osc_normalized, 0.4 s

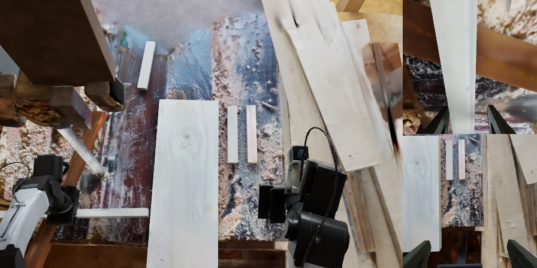R 273 -279 311, 46 -1 -89, -1 -100 1, 92. L 276 268 34, -1 -1 -100, 100 5 -2, 46. Camera 91 -101 1076, 38 1 -92, 3 -100 0

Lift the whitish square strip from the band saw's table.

[0.000, 0.000, 0.000, 0.000, 0.000, 0.000, -1.00, -0.005, 0.003, -0.020, 0.000, 0.000, 0.000, 0.02]
